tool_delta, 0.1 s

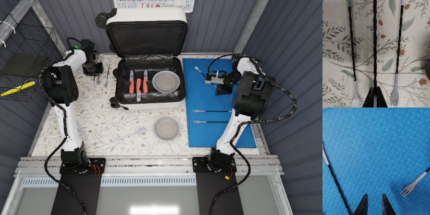R 317 756 552, -27 96 7, 31 2 95, 21. L -371 777 694, -3 95 31, 100 0 8, 6. Camera 827, 1 86 52, 100 -1 0

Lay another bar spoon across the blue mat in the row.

R517537495495497521501 L500500500500500500494
